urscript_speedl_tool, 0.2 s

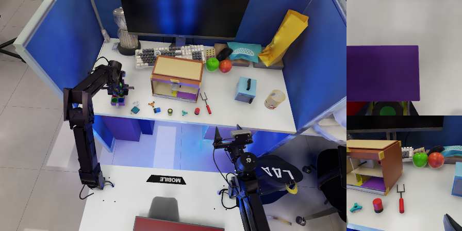R 253 744 346, -17 5 98, 98 6 17, 88. L -274 869 611, 0 97 26, 100 0 2, 35. Camera 908, 2 88 48, 100 -2 0

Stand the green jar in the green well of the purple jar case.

speedl(in_tool([0.000, 0.000, 0.000, 0.00, 0.00, 0.00]), a=5) # right
rq_move(0) # right
speedl(in_tool([0.000, 0.000, 0.000, 0.00, 0.00, 0.00]), a=5) # left
rq_move(211) # left
